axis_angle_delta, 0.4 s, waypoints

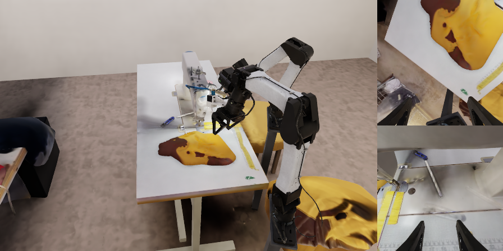R 306 -360 86, 77 29 -57, 31 -95 -6, 48. L 252 101 222, 31 7 -95, -56 -79 -24, 80. Camera 210 951 885, 16 -78 -61, -98 -20 0

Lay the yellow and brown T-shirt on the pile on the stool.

right position: 1.7 0.3 -3.7; rotation: 0.07 -0.87 0.49 10.8; gripper: 4.8
left position: -0.8 -8.2 -3.4; rotation: 0.64 0.18 -0.75 12.4; gripper: 7.7
